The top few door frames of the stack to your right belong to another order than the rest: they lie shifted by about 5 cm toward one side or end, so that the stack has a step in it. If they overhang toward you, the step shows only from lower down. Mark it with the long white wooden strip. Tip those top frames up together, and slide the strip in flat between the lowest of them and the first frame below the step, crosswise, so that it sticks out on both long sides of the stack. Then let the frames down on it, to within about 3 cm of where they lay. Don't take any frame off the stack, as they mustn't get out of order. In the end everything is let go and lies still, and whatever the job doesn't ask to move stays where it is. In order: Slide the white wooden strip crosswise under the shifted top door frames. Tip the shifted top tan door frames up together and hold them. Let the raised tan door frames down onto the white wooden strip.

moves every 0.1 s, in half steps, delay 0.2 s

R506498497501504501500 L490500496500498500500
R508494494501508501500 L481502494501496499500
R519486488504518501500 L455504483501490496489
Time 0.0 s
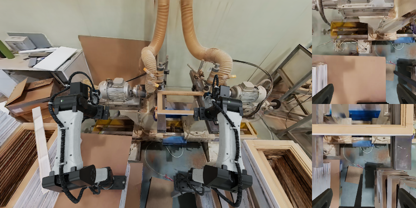C548 R572634345500590544600501498094 L429633346503589546600499495094

R530480479509526502500 L438506476501488496489
R544468470513538504500 L421502462505486494488
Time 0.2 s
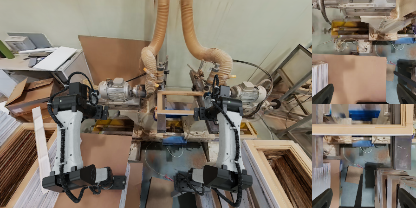C548 R573634345501590544600501497094 L427633346502589546600499498092

R551458460517546502500 L416500453510488493493
R553452457519550503500 L414498440514488494495
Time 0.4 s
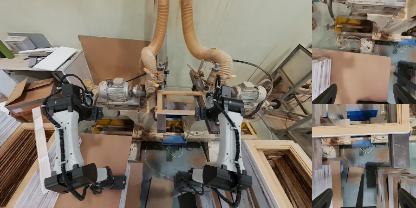C548 R575634344502589545600502491094 L419634344499589545600498506082

R556450457519554503500 L418494435517490494500
R559448457519554503500 L428492431520492496500
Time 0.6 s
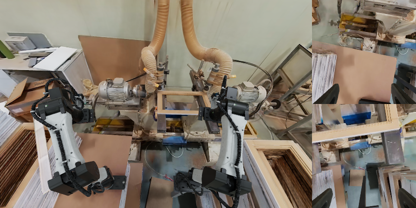C548 R579631341506588548598504480094 L409635339496589545599497515077

R558446455518554501500 L433492428521492498500
R556442451518554501500 L443492420524490500500
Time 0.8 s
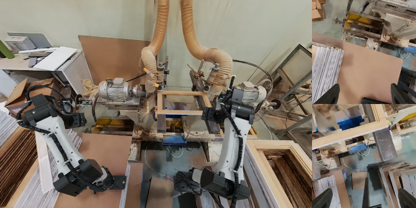C548 R584629338512586550594506467094 L400636333492588547597496524076

R553442448518556501500 L450488419526490505500
R554446447518556501500 L458484415527488509500
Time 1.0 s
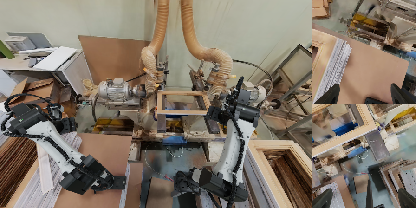C548 R589626336518584551589509455094 L392636325488586549595494532076

R554450444517556502500 L462480414529488513500
R554456441517556502500 L471480411528488517500
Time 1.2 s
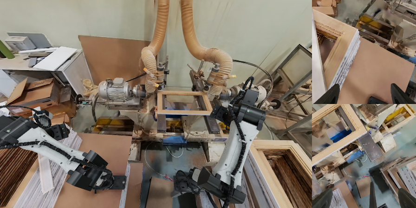C548 R593623334524582552582511444094 L385636316483584551591494540076

R556460442517556502500 L476478410528486520500
R556470442517554502500 L492484420528490523500
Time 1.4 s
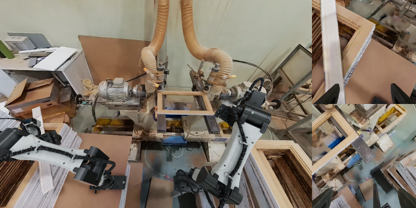C548 R598620330531580551573515433094 L379636307475581553587495549076

R558474442518554501500 L503488429526492524500
R561476442520554499500 L516500447526500524500
